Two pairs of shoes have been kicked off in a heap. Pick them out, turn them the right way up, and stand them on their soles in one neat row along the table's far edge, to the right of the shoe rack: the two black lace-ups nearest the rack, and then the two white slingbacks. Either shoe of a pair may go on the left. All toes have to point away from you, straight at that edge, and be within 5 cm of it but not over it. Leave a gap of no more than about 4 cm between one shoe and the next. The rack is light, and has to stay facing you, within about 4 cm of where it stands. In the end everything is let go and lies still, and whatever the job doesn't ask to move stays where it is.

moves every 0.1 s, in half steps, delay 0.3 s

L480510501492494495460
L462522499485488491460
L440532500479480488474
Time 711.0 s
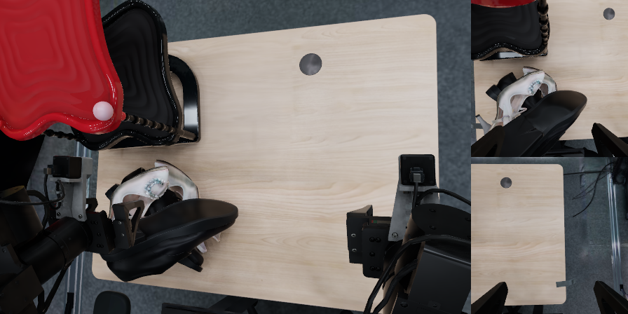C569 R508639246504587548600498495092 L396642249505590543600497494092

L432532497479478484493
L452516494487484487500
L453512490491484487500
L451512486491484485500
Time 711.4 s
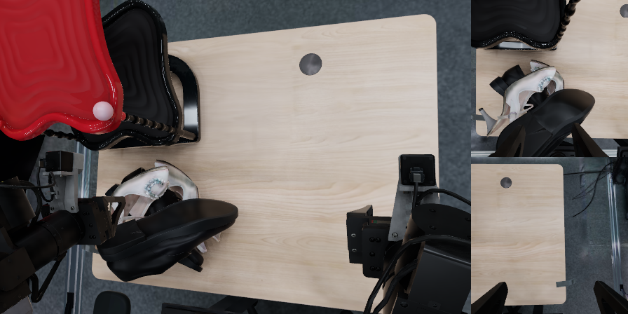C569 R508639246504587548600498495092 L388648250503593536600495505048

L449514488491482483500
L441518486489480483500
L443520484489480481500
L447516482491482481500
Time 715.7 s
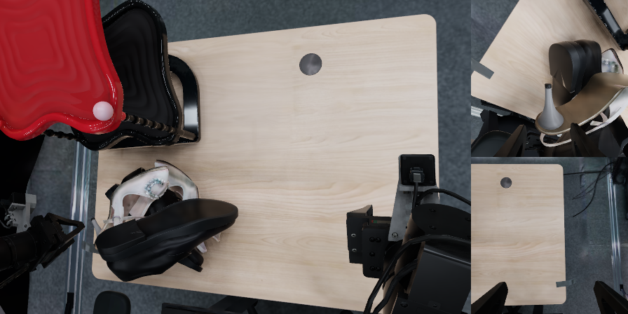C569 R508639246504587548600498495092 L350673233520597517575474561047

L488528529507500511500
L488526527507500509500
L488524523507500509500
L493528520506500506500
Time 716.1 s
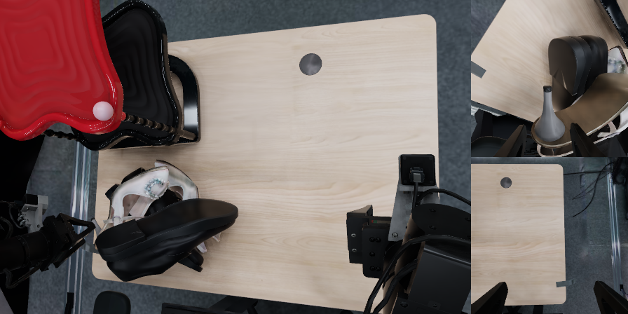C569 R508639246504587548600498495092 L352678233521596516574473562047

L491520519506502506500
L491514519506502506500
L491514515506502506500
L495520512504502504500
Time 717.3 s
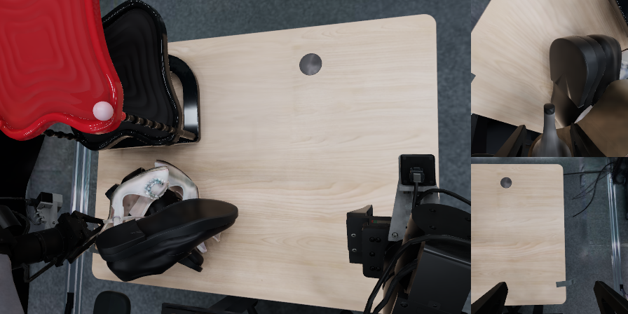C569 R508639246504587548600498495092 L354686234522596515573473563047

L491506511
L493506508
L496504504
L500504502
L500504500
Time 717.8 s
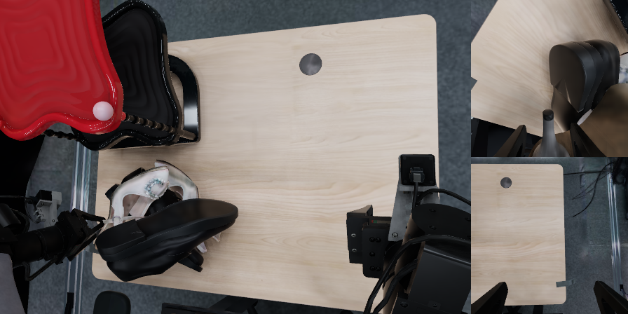C569 R508639246504587548600498495092 L353686235520596517574474562047

hold
L502504498
hold
hold
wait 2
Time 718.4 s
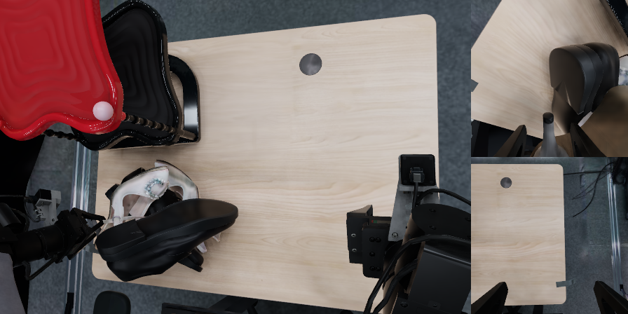C569 R508639246504587548600498495092 L352686236520597517575474561047

L500502500498500498460
L500502500498500498460
L500500500500500498475
L498500500498500500483
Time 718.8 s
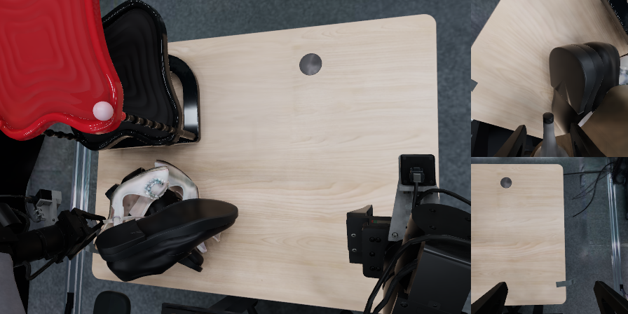C569 R508639246504587548600498495092 L353686235520597517574474561036

L498500500500500500483
L498500500500500500483
hold
hold
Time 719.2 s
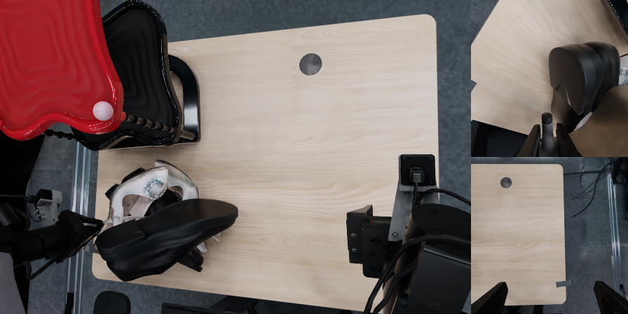C569 R508639246504587548600498495092 L353686236520596517574474561018

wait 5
R485500509503510512500 L492488495492500493490
R471500518506520527500 L484476493487502485490
R460500521509528537500 L467456508491500489490
R454498521509530541500 L459438515496498496490
R461498517509526537500 L471436510500496500490
R463494515507522535500 L488424503506496504490
R463494515507520535500 L498416496507496509490
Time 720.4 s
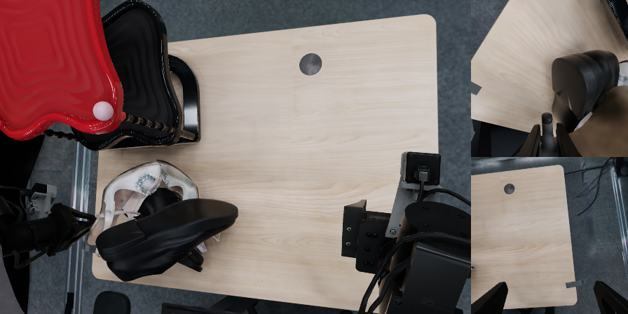C569 R506639247501587549599507485092 L347685239524596513573473563018

R461492513507520535500 L498404496513494515490
R465494511506516529500 L498412496513494515490
R461494511506518533500 L509404487519490519490
R457494513505522536500 L520388475526488528490
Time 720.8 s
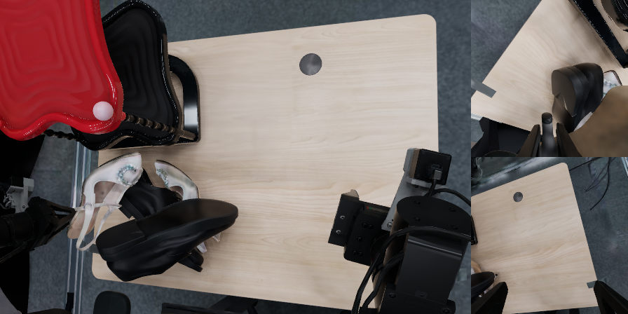C569 R502639249494586551594522473092 L342676242519597517574474562018

R459494511503520534500 L524388474526488528490
R459490511504518532500 L532388468528488530490
R461488511506518533500 L534400468528488528490
R463490511506516531500 L534418468526488524490
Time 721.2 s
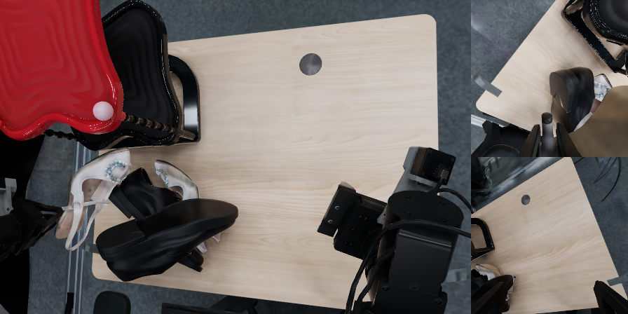C569 R498640250488585552587534464092 L342667242511596524574476563018

R465494515506514527500 L537416467530486526490
R466490520508510523500 L537412467534484531490
R470488520511508519500 L534416470534484531490
R473502514505504514500 L542418473538482529490
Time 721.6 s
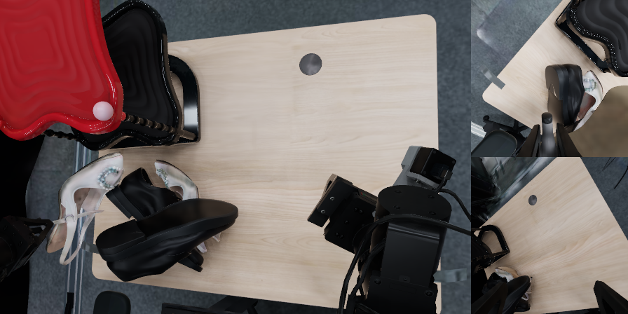C569 R494641252482583552578545455092 L348654237499594533574478563018

R473516508499502512500 L550422476542480525490
R474526504495498510500 L554428478545480521490
R478516504499498508500 L565440491545486513490
R484504505502498506500 L574456503546490505490
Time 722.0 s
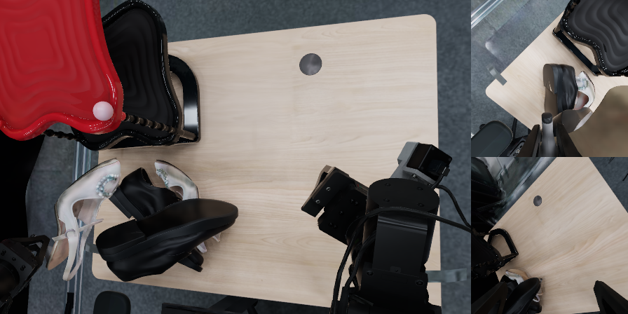C569 R491642254479582553572550452092 L355645230487589543572479566018

R488496505504498504500 L583470514546496497490
R488494505504498504500 L559470518540496499490
R488494503504498504500 L552476532535498491490
R488494503504498504500 L553486546532502480490
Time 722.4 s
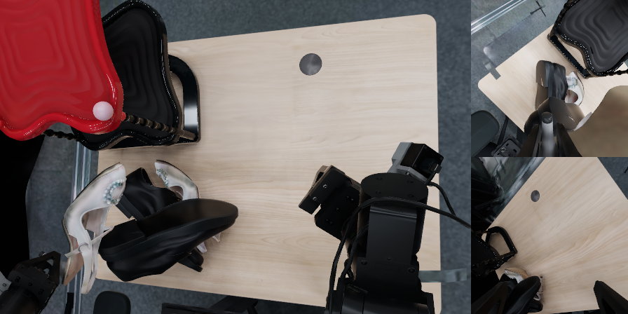C569 R490646254478583551571550450092 L367641225481583552568473568018

R490494503 L549494548528504480490
R494496502 L550502550522502474490
R496498500 L552504556518500471490
L544500553518500475490
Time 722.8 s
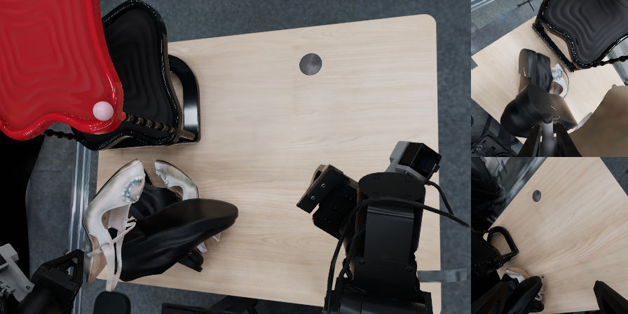C569 R489645254477583552571551451092 L377644227489582557565462566018

L548506554512500469490
L552510554509500465490
L545500547510502473490
L553506546506502470490
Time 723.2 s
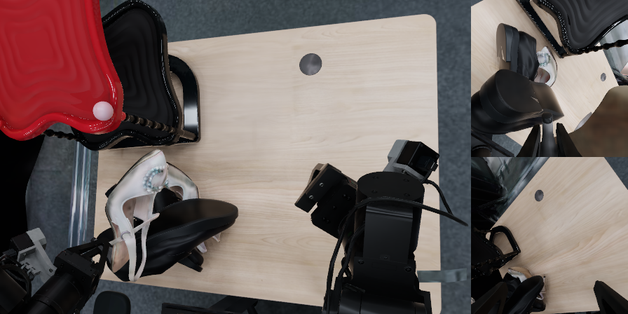C569 R488645255476582552570552451092 L386650231504584554559454566018

L561508545502502468490
L553504538506502474490
L557510536498500472490
L564514535494498469490
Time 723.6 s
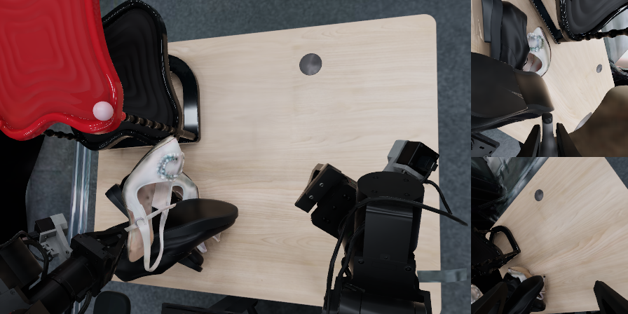C569 R488645255476582552570552451092 L393655236517586548552451570018

L556508532498500474490
L560512529494500471490
L566514527490498471490
L560508525494500475490
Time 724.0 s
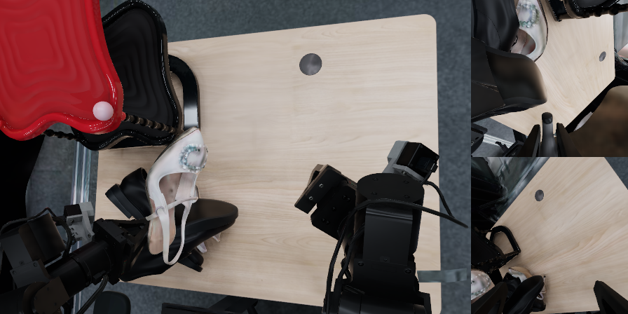C569 R488645254476582552570552451092 L401659238528588539547452574018

L568514523490500473490
L573516519486498473490
L565510519492498477490
L571514513486498477490
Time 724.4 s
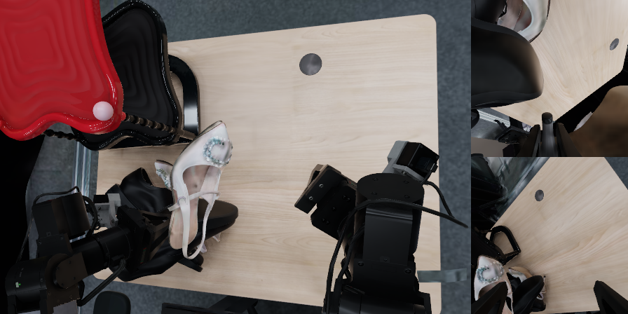C569 R488645254476582552570552451092 L410665240539589525542459581018

L575514510482496477490
L570510509486498477490
L576512506482498477490
L580512502480496476490
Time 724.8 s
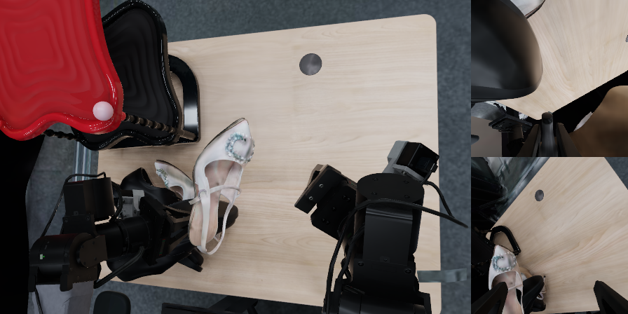C569 R488645254476582552570552451092 L419670240546588513539467586018

L572508501482498479490
L580504502482498479490
L586498504480496478490
L578492508486496479490
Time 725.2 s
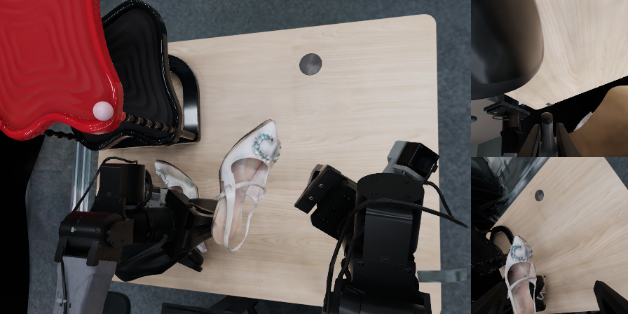C569 R488645254476582552570552451092 L428674240550586501537477590018

L586488508484496475490
L591480513484494473490
L587478514488494473490
L597472519490498469490
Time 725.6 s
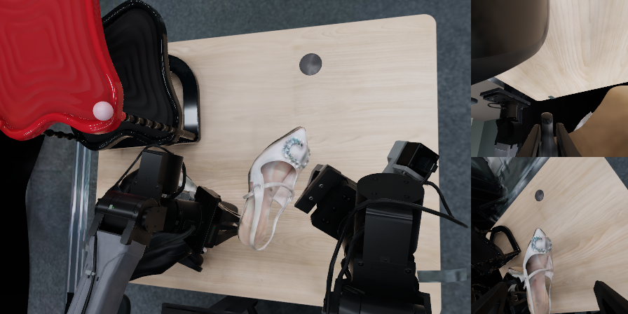C569 R488645254476582552570552451092 L440680238555582485537492593018

L598468525491498465490
L606464532491498463490
L603454542497500458490
L593444549501498458490
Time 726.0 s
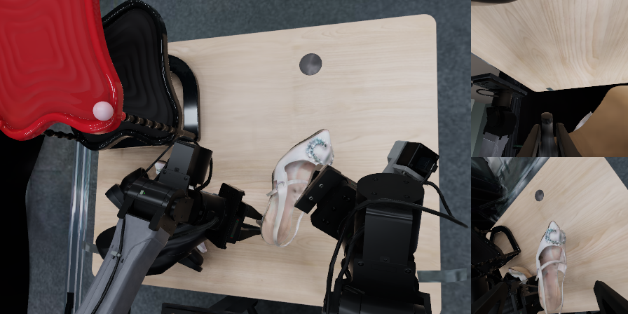C569 R488645254476582552570552451092 L449682238559577477535501594018

L578436552507498458490
L559440540509498465490
L552442534508500467490
L546444529508500469490
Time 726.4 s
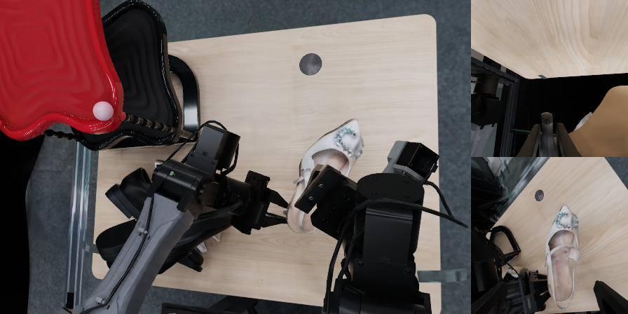C569 R488645254476582552570552451092 L463681243568567472534504594018

L544444529510502469490
L540446525512502471490
L538446523512504473490
L536448523512504473490
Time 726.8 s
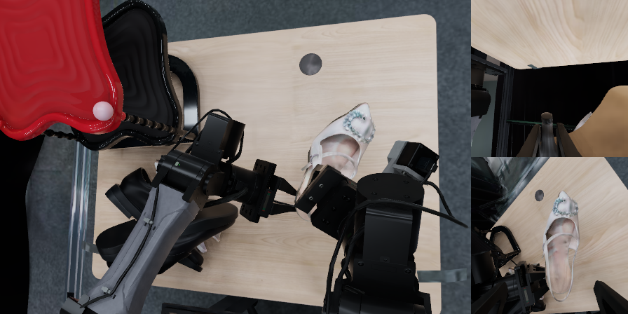C569 R488645254476582552570552451092 L468679248574562473532503595018

L535448521512504473490
L533448518512504473490
L533446516512504475490
L529448514512504475490
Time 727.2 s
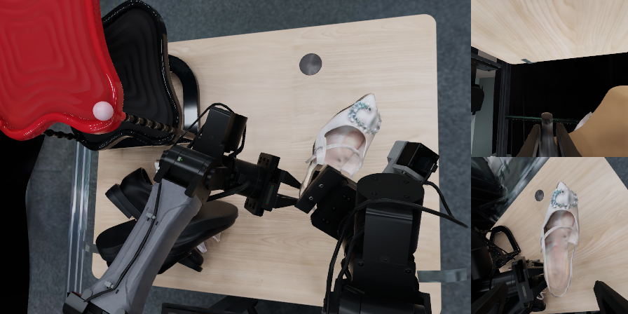C569 R488645254476582552570552451092 L470677251577559474532501595018

L527450510512504477490
L523454508512504479490
L521456508511506481490
L522458506511506481490
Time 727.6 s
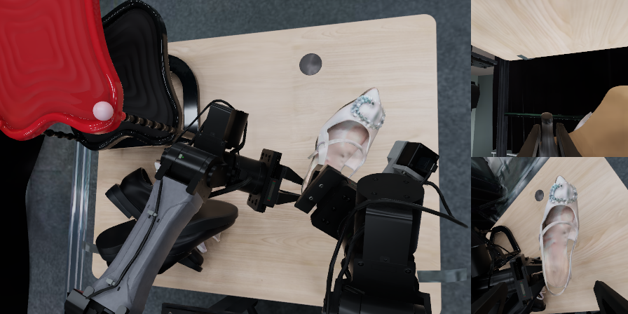C569 R488645254476582552570552451092 L472676252579556474531499595018

L520458505511506481490
L518462503511504483490
L512470503509504487490
L506476502509502493490
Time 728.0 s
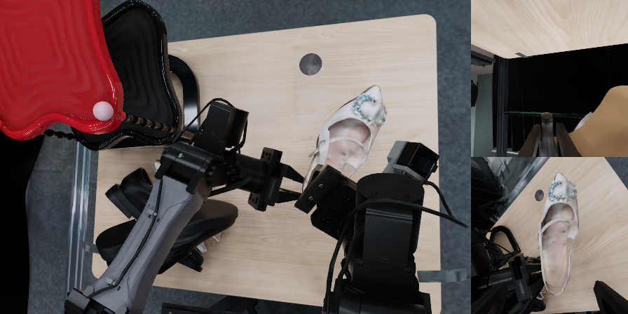C569 R488645254476582552570552451092 L473675253580554475531498595018

L502482500506502496490
L500488500506502498490
L498492498
L498492498
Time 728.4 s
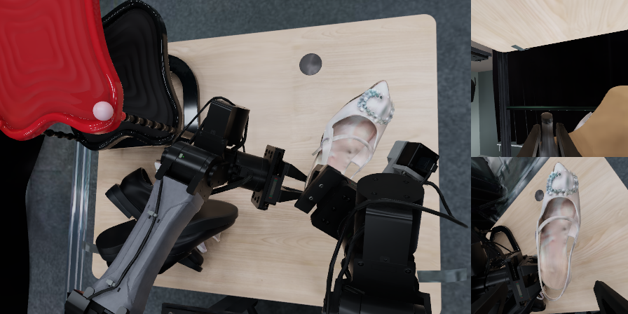C569 R488645254476582552570552451092 L475672253583550475532494594018

L498494496
L498494496
L498494498
L498496498
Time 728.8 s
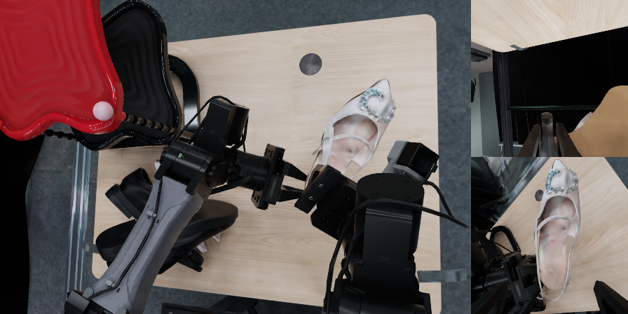C569 R488645254476582552570552451092 L475671254583550475533493594018

hold
hold
hold
hold
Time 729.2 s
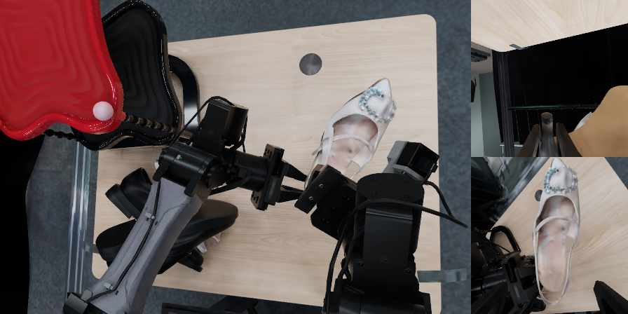C569 R488645254476582552570552451092 L475670254583550475533491594018

R505506510510498501500
R512512523520498503500
R507528535518500503500
R503528546514500501500
R501514544512500499500
R497514544510502501500
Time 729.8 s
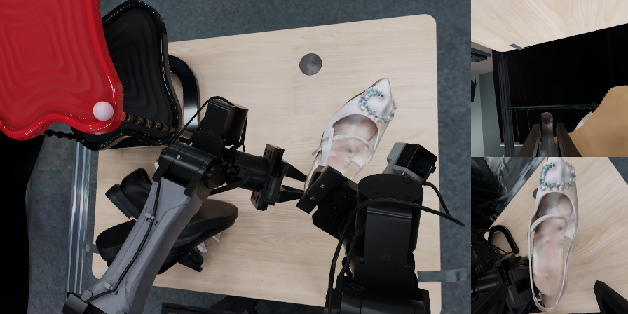C569 R488648254475582552570552451092 L475670254583550475533491594018

R493524544508502501500
R493524538
R495524534
R497520534504500500500
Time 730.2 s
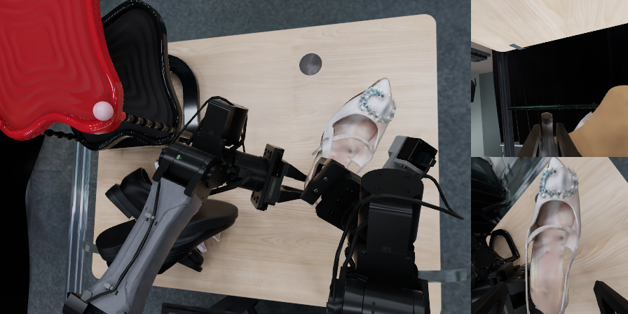C569 R488652258475579556570555453092 L475670254583550475533491594018

R498522530
R498522528
R494518524
R492516521500500500500
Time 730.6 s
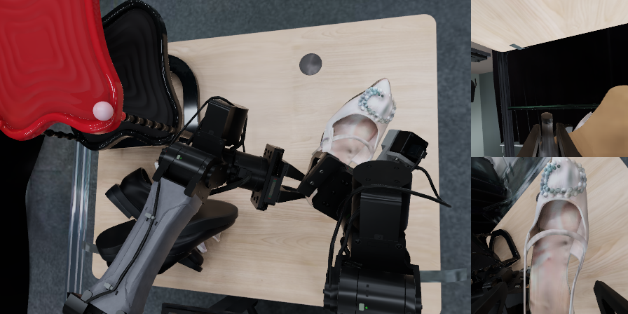C569 R486656261474579556569556454092 L475670254583550475533491594018

R491516519500498502500
R493518518
R497514514
R499510514
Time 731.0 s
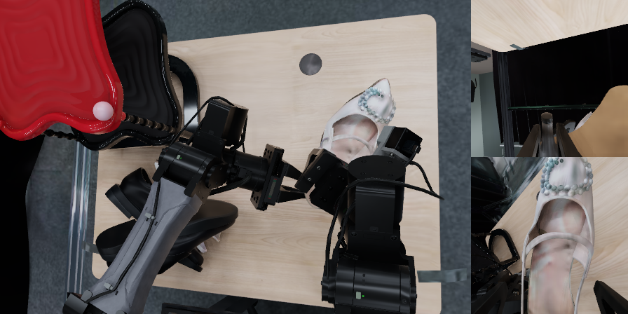C569 R485658262473579555569556455092 L475671254583550475533491594018

R501506514
R501506514
R501506514
R501506514
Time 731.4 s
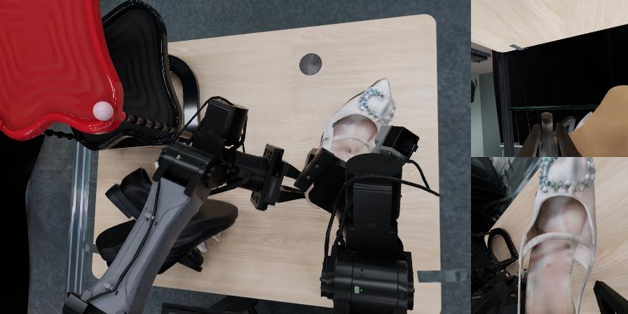C569 R484660262472579555569556454092 L475671254583550475533491594018

R501506512
R499504508
hold
hold
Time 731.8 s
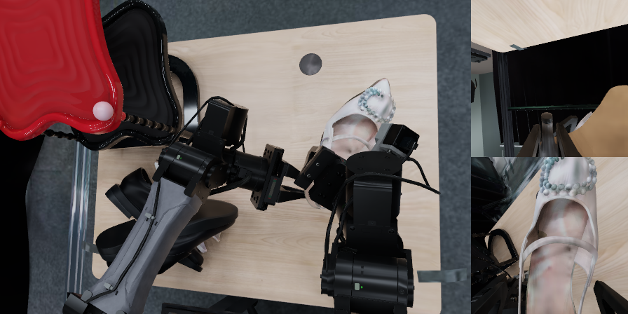C569 R484660263472579555569556455092 L475671254583550475533491594018

hold
hold
hold
R500500498498500500460
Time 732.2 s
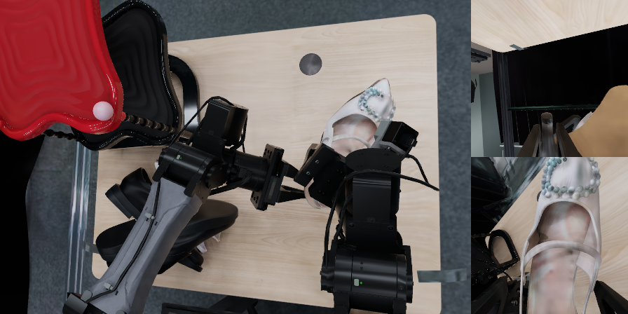C569 R484660264472578555569556455092 L475671254583550475533491594018

R500500498500500500460
R496496502502498502460
R496496502502498502460
R496496502502498502460
R496496502502498502460
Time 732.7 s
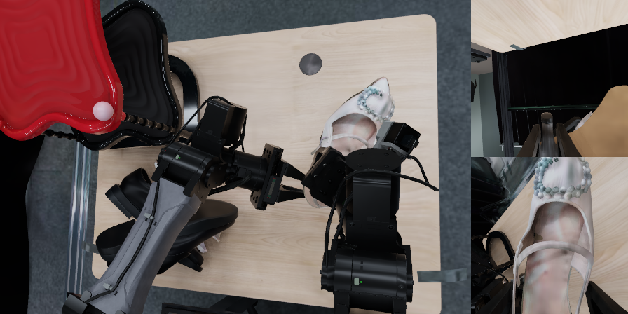C569 R485661264474579555569555453072 L475670254583550476533491594018

R496496500
R496496500
R496496500
R496496502
R496496500
R496496500
R496496500
R496496500
R496496500
R496496500
R496496502
R496496502
R496496500
R496496500 L492504475490504503529
R496496500 L483506455481508507529
L463484459481508507522
R508498503 L444464474481504507500
R512500503500504494490 L447462488485500507500
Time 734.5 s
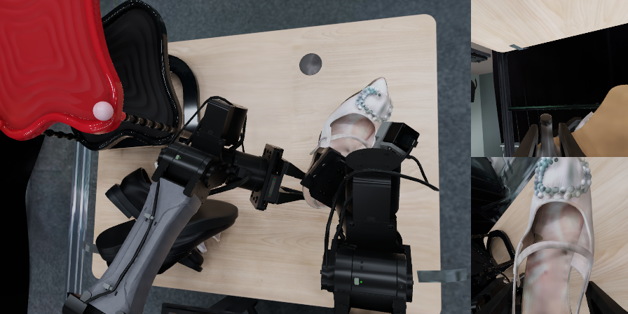C569 R484661264472579555569556454072 L475670253583550475534491594034

R516508495497502488490 L443458512498500506500
R521516486493498483490 L440464526507500509500
R520518479491496483490 L439472534509500511500
R518510497492488479490 L450504502511510519500
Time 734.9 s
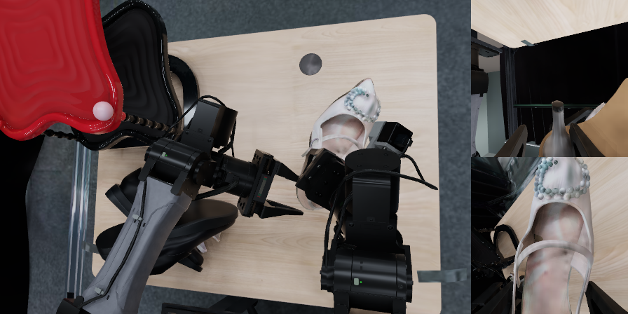C569 R482660264467577554568559456072 L470665250581551471537493593046

R517502517492480475490 L458542467510522529500
R517504541490472471490 L462570449509528537500
R518508555492466467490 L462570443515534539500
R514522557490462467490 L458562443519536540540
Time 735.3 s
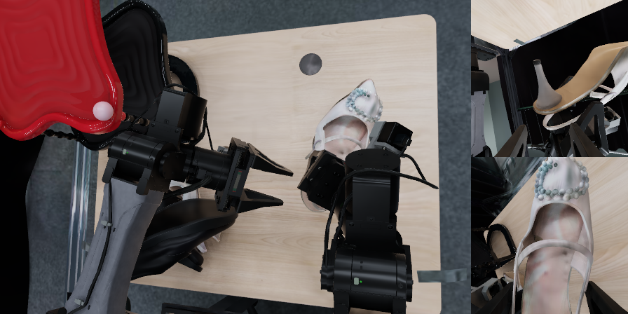C569 R483662264470580552573555458072 L465655254581554477540479589046

R512532553486460467490 L454556446523538540540
R512542553484458469490 L448556450523538540527
R512546553484456469490 L445558454523538540507
R512554549484456471490 L443558458521538540500
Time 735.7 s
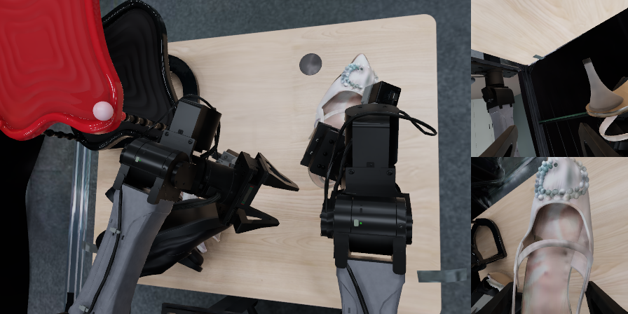C569 R484663275472584546584544470072 L464661247569566471557474578075

R511558547484456473490 L443554462521538540500
R510544525486468479490 L448546472514528533500
R508548523487472481490 L446544474512528533500
R508550527489476483490 L442544474511530535500
